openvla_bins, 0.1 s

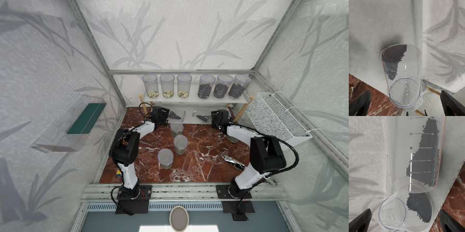R 322 13 868, 3 -26 96, 12 96 26, 93. L -53 -8 872, 42 -24 87, 17 -93 -34, 93. Camera 802, 0 -64 -77

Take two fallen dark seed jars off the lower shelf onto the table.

127 128 128 128 128 128 255 128 127 128 128 128 128 255
